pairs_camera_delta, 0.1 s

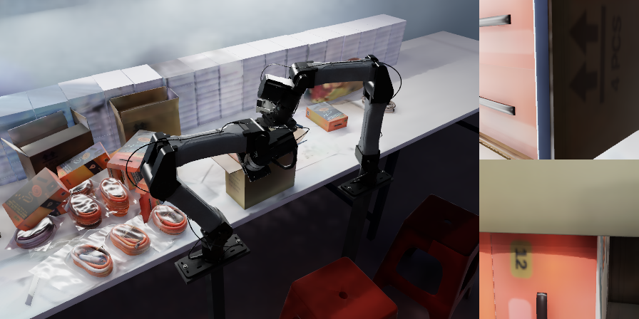R 100 -69 1284, -33 72 60, 79 -13 59, 85. L 28 18 1166, -14 15 98, 41 91 -8, 1. Camera 884, 0 -82 -58

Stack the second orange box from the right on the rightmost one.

R: position x=+0 y=+3 z=+0 rotation rx=+0.0 ry=+0.0 rz=-0.3 grip=+1 | L: position x=+6 y=+5 z=+1 rotation rx=-2.0 ry=+1.1 rz=+0.1 grip=-1
